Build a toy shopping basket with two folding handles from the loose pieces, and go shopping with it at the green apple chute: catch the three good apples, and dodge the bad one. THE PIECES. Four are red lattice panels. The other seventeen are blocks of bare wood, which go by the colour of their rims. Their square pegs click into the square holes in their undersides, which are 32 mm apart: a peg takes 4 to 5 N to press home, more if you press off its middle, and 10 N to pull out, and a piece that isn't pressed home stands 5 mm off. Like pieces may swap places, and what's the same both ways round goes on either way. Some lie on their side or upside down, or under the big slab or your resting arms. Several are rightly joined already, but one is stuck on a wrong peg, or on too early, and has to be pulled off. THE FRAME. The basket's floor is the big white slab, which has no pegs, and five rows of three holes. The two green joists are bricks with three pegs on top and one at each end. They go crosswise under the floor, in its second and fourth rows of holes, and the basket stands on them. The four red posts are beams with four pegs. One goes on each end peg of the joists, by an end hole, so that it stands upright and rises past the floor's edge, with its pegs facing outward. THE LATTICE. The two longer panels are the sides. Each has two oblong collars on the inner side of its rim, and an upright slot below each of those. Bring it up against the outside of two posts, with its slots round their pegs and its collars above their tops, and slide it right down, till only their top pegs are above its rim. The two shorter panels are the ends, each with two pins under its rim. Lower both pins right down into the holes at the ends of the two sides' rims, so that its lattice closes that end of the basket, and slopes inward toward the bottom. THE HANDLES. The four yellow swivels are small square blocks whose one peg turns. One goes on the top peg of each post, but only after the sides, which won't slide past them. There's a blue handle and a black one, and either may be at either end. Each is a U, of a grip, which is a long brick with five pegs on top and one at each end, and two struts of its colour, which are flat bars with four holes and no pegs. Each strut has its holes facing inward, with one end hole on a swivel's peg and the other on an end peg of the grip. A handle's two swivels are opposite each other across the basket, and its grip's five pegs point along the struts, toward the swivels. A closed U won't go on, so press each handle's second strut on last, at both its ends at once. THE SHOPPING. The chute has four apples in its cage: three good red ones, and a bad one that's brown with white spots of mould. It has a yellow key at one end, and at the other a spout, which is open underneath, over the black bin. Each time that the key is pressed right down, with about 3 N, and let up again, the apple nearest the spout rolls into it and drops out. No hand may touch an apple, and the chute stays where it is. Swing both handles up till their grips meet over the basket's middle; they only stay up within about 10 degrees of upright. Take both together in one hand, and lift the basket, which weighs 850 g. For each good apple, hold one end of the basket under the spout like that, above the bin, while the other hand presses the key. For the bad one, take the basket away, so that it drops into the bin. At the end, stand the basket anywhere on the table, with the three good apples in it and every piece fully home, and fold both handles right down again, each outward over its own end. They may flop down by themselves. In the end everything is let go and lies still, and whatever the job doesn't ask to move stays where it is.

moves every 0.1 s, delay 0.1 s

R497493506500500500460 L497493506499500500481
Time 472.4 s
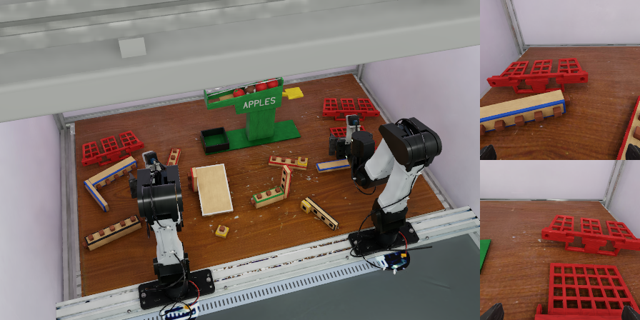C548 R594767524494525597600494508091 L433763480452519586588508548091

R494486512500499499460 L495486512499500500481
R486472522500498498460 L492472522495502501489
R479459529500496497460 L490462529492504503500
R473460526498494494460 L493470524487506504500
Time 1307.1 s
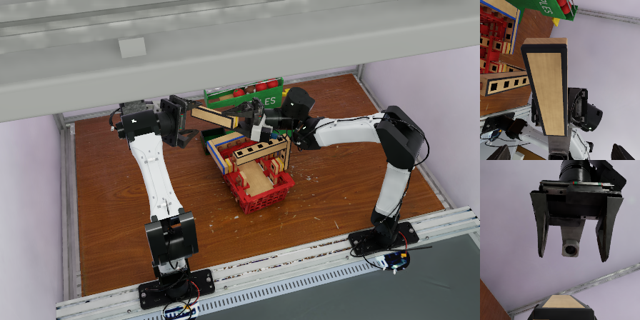C548 R493700469404482477509407536031 L478694464569537563513409539071

R500496500 L500503501
R501497500 L500503501
L500503501
L500503501
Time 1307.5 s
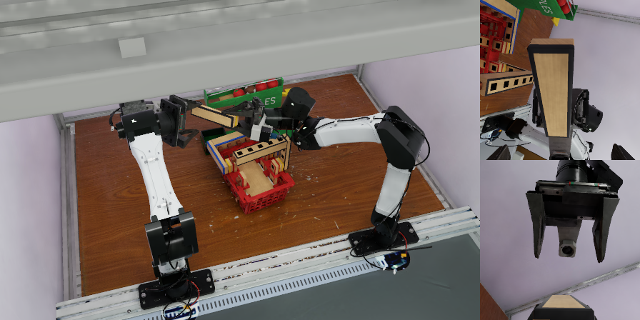C548 R493699469404481478511407535031 L478694464569537562513409539071

L500503501
L500502500
hold
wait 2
L500503502501500499500
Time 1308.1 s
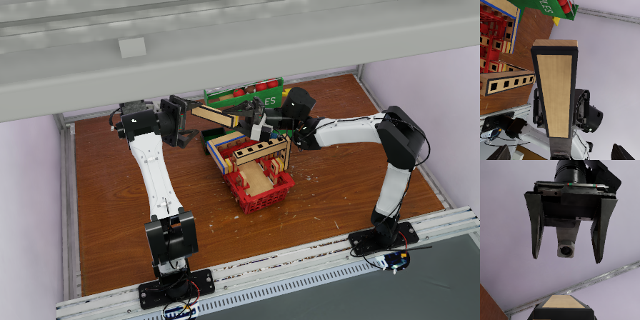C548 R494699469404480478511407536031 L478694464569537562513409539071

L501505503502500499500
L502505505503499498500
L503500505506499499500
L505496505507499499500
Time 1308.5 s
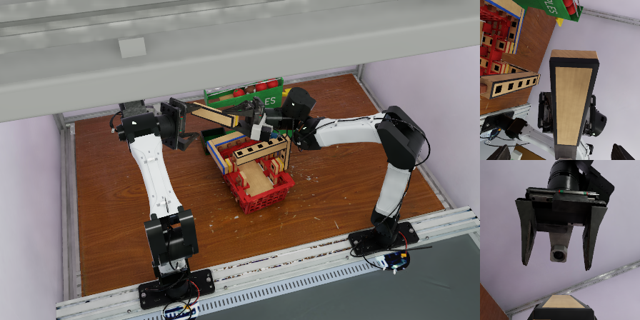C548 R494699469404480478511407536031 L478698465569536562511409541071

L507495506507500500500
L509495508505500500500
L509496509504499501500
L508497510504498501500
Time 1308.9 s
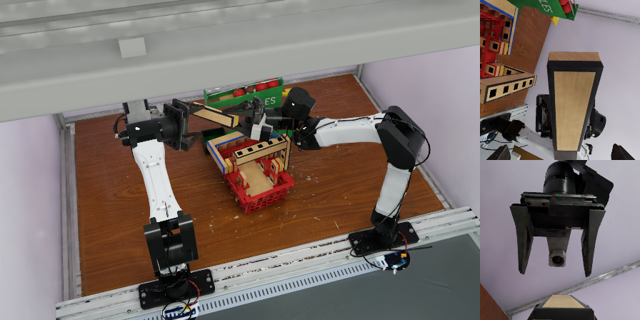C548 R494699469404480478511407536031 L480699467571533562510408538071

L506498511503497502500
L506498511503497502500
L506498512503497502500
L506501512503496502500
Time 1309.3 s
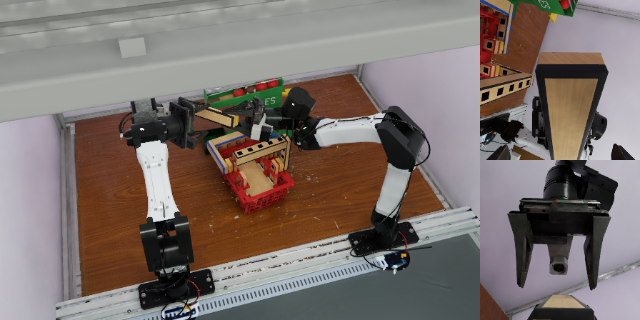C548 R494699469404480478511407536031 L483699469572532562510408537071

L504501512502496502500
L502499510503496502500
L501497510503496502500
L503498511503496502500
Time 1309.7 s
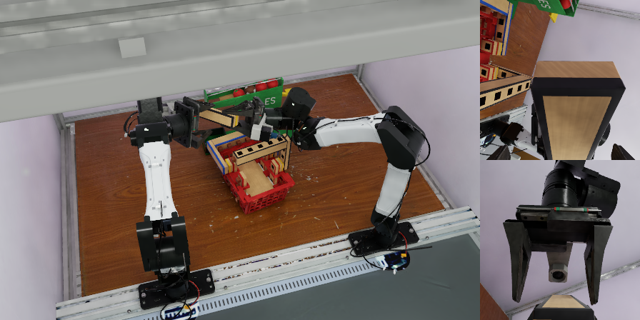C548 R494699469404480478511407536031 L486700471572533562510408537071

L503499510502497501500
L502499510502497501500
L501500510502496501500
L501500508502497501500
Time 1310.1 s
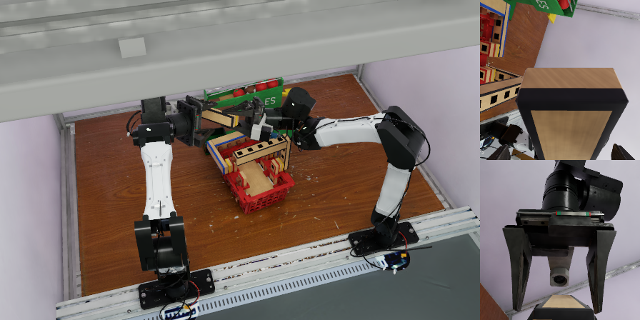C548 R494699469404480478511407536031 L487701472571532562510407536071

L500499507502497501500
L498498506502497501500
L498498506502497502500
L498498505502497502500
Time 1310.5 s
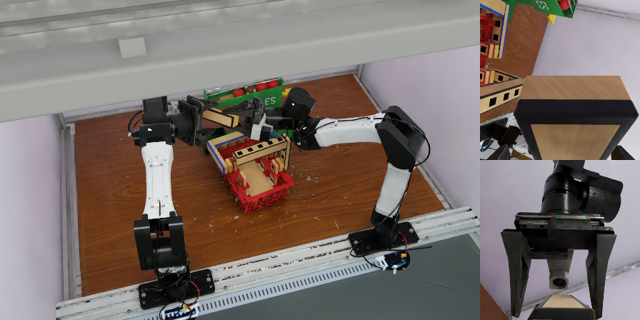C548 R494699469404480478511407536031 L488701473571532562510407536071

L498498505502497502500
L499498504502497501500
L499497504502497501500
L499498504502498501500
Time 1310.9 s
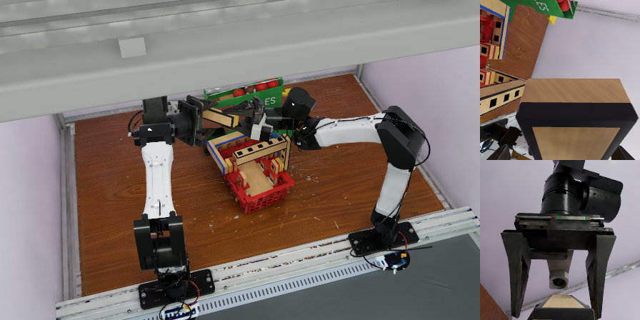C548 R494699469404480478511407536031 L487701473571532563510407537071

L499497504502498502500
L499497504502498502500
L499497504502498502500
L499497504502498502500
L499496503502498502500
L499496503502498501500
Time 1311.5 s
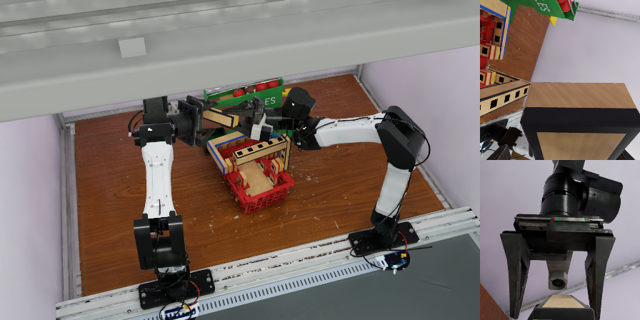C548 R494699469404480478511407536031 L487702473571533563510408537071

L499496503502498501500
L499495502
L500495502
L500495502
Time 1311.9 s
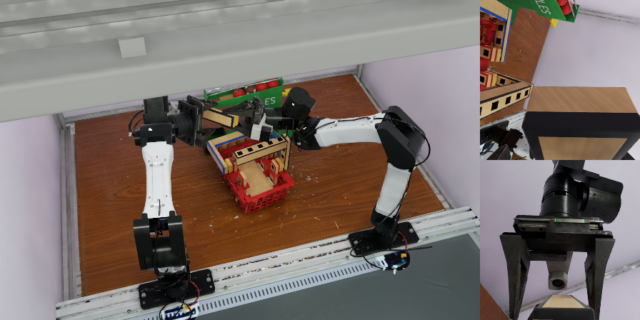C548 R494699469404480478511407536031 L487702474570534563511408537071

L500495501
L499495501
L499495501
L499495501
L499495501
L499495501
L499495501
L500495501
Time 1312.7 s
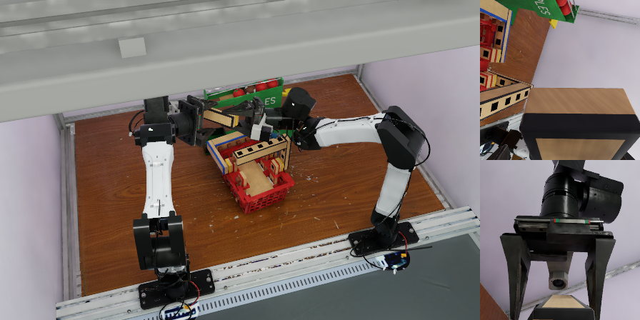C548 R494699469404480478511407536031 L487702474569533564511408537071

L500496500
L500496500
L500496500
L500496500
L500496500
L501496499
L500497499
L500496499
L501496499
L501496499
L500497499
L500496499
L501496499
L501496499
L501497499
L501496499
L501496499
L501497499
L501497499
L501497499
L501497499
L501497499
L501497499
L500497499
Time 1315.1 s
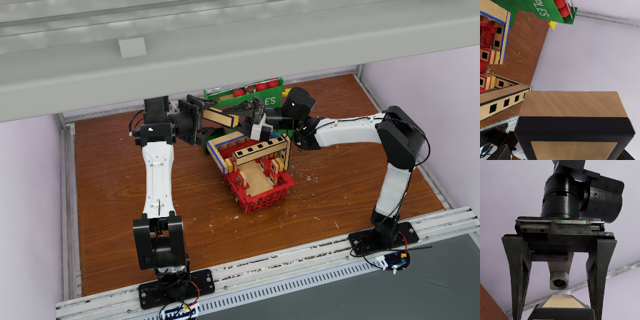C548 R494699469404480478511407536031 L487701474569533564510407536071

L500497499
L500498499
L500498499
hold
L500498499501500500460
L500498499501500500460
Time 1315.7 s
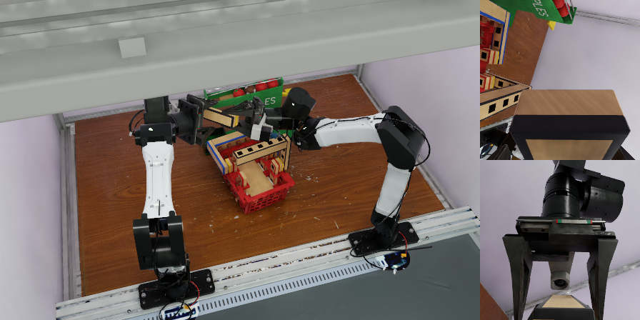C548 R494699469404480478511407536031 L487701474569533564510407536062

L500498499501500500460
L500500499500500500467
L500501499500500500470
L500501499500500500470
